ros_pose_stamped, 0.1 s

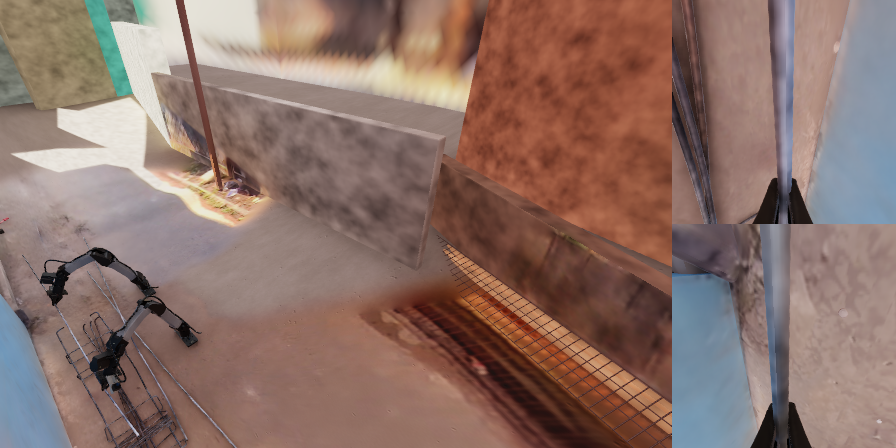R 495 -464 130, 54 6 -84, -84 -3 -54, 8. L 468 442 143, 55 2 -84, 83 6 55, 8. Camera 371 1959 1760, -62 -56 -54, -67 74 0
right_pose: {position: {x: 0.4950, y: -0.4635, z: 0.1301}, orientation: {x: -0.693, y: 0.664, z: -0.181, w: 0.215}}
right_gripper: {position: 0.0082}
left_pose: {position: {x: 0.4679, y: 0.4418, z: 0.1431}, orientation: {x: 0.656, y: 0.698, z: 0.204, w: 0.201}}
left_gripper: {position: 0.0084}

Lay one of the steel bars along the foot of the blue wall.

right_pose: {position: {x: 0.5330, y: -0.4664, z: 0.1625}, orientation: {x: -0.673, y: 0.652, z: -0.235, w: 0.257}}
right_gripper: {position: 0.0000}
left_pose: {position: {x: 0.5196, y: 0.4431, z: 0.1743}, orientation: {x: 0.638, y: 0.678, z: 0.260, w: 0.254}}
left_gripper: {position: 0.0000}
